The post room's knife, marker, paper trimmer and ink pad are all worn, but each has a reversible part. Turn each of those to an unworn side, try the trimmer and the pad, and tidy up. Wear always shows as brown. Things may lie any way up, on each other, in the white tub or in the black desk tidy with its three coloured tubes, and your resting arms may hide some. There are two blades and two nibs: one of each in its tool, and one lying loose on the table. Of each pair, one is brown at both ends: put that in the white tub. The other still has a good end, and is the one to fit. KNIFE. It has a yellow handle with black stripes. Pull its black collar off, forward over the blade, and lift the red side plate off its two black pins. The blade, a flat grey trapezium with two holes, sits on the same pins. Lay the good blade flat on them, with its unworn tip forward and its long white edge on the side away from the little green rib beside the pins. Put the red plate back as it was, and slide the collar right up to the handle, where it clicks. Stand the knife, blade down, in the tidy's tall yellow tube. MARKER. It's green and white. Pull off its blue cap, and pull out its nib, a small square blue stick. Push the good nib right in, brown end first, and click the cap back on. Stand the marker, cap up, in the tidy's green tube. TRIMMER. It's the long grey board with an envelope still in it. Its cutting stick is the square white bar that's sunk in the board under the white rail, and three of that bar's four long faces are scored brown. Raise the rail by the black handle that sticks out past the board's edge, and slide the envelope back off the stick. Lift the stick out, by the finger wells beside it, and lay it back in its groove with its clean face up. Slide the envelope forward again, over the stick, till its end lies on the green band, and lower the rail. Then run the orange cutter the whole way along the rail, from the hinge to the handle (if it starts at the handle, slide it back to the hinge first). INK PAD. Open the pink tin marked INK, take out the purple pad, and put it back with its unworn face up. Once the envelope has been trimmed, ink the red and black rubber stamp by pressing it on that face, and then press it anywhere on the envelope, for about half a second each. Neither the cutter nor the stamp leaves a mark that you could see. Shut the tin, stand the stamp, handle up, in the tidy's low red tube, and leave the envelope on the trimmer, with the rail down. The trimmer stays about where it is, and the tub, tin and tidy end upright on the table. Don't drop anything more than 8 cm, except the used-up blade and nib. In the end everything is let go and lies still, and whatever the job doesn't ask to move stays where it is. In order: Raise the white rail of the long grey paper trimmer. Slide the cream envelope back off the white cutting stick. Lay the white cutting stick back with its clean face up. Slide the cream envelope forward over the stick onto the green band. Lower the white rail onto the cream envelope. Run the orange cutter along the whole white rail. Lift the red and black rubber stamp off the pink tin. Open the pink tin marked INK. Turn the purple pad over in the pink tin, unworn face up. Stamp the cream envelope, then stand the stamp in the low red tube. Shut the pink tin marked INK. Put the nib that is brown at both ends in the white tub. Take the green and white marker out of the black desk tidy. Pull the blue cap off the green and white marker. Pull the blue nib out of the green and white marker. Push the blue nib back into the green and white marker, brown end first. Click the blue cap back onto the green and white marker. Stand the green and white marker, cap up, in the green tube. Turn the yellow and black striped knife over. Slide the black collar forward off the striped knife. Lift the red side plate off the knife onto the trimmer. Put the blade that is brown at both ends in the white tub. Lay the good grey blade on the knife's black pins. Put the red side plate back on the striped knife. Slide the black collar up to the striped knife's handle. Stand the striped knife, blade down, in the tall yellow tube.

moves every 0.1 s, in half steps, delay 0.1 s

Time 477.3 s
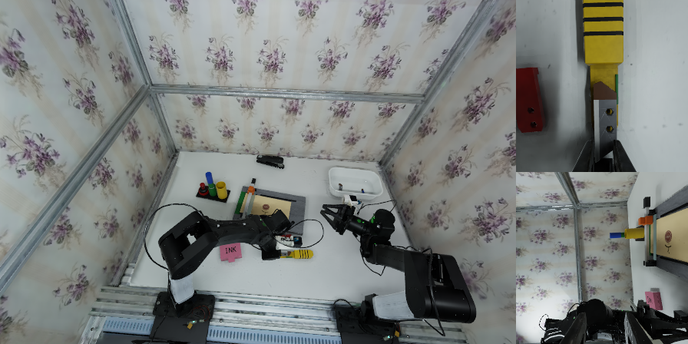C549 R559674357415503552500600494032 L520717333535594500500500400018

L500518502
L500512504
L502510504
L502510504
L502510504
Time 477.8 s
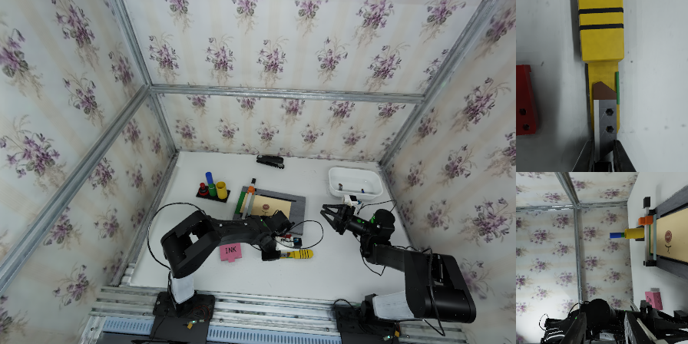C549 R559674357415503552500600494032 L520719332533594499500499400018

L502508504
L500506502
L498506500
L496506500
L496506498
